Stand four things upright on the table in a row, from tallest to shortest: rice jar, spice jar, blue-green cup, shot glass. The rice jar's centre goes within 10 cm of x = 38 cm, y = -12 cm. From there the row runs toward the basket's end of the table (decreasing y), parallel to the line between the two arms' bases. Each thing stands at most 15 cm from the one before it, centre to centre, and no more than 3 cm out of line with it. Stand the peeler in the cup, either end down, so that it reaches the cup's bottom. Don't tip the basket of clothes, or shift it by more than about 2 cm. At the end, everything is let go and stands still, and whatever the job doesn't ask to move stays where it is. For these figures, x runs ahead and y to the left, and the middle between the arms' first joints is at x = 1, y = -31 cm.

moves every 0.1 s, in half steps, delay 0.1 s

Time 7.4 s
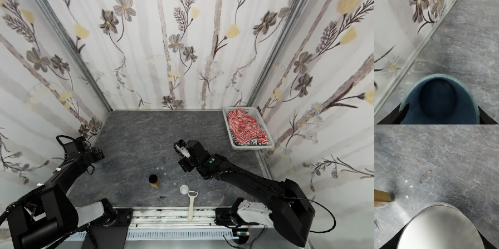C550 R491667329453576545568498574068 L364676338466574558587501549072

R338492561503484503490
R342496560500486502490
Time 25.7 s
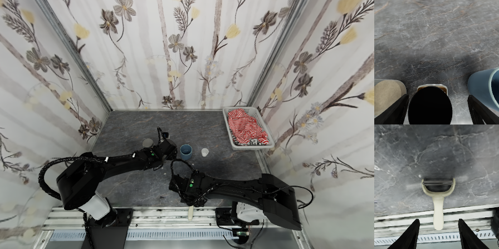C550 R506688280499600499599500486055 L470678348509573568599500487088

R490564502501500504500 L487436404493542504500
R492546500501502504500 L467466370490570509500
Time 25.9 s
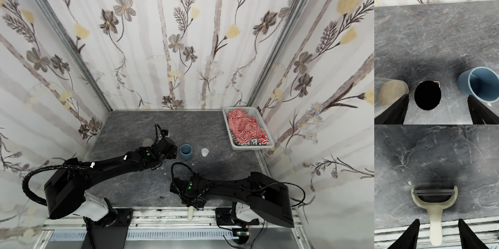C550 R506695280501600499599499486055 L471669345515571569598497482088

R498540499498500500500 L454478353492588508500
R501532498498502499460 L446472361497590505500
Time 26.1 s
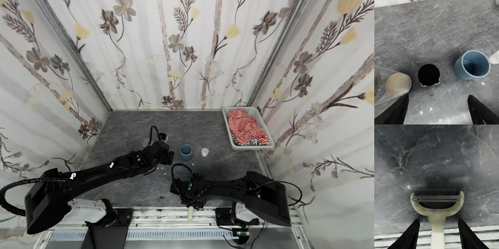C550 R506698280499600499599501486055 L468668334524573564594498467088

R503526497498502499460 L447464375502584501500
R503526497498502499463 L450478401501562506500
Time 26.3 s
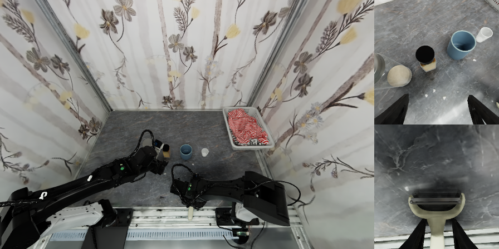C550 R506699280500600499599500486029 L463665324537573558585498448088

R505524497497502497479 L453498417496544511500
R501494498497500497479 L470508443495526512500
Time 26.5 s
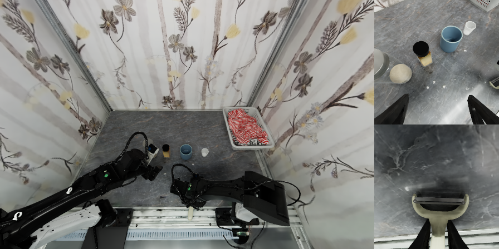C550 R506699280500600499599500486022 L458662317545571554577500436088

R498462499497498497479 L481512465494516508500
R490434500498498500490 L491506480495508505500
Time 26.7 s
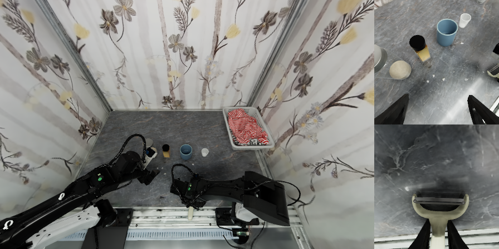C550 R506698280500600499599500486022 L456662313546573550573502432088

R484410504499498504490 L495502487496506501500
R501416498498500500490 L498496490
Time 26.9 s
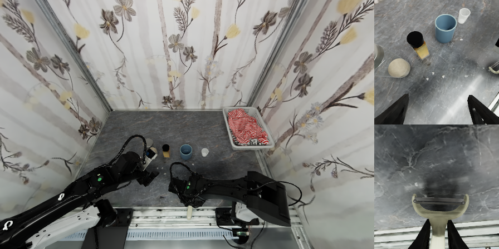C550 R504693281498600500599502487022 L456663312545575549572502430088

R520434491496500493490 L498494492
R528466489495500489490 L499494494
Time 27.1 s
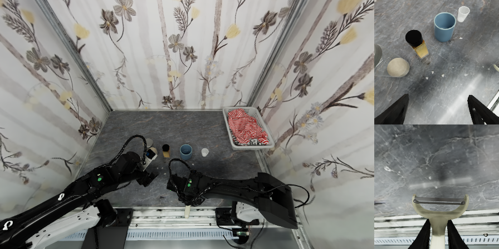C550 R502686281496600500599504487022 L456664312546575548571502429088

R525484492495500489490 L500492498
R515492494497500495490 L500494500
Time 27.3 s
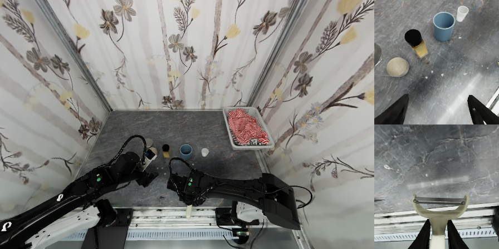C550 R504684280499600499599501487022 L455663311546575547570501429088

R505492497
R502492500 L500496502
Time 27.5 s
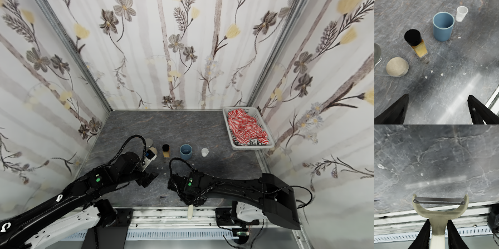C550 R505684280501600499599499487022 L455663311546575547570501429088

R500492500 L502496501
R498492500 L502496501
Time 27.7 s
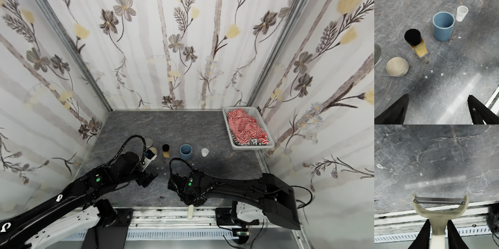C550 R505684280501600499599499487022 L455664311546575547570501429088

R498494499 L500496502
L500496502
